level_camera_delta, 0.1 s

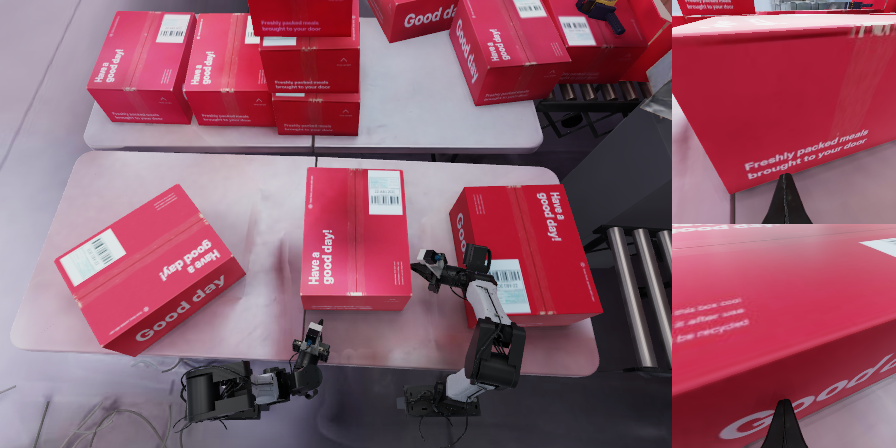R 231 1114 380, -84 40 36, 39 0 92, 0. L -37 1146 219, 30 20 93, 95 1 -31, 0. Camera 1248, 1 91 42, 100 -1 0

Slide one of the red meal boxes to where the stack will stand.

R474490487499490511500 L500500500500500500500
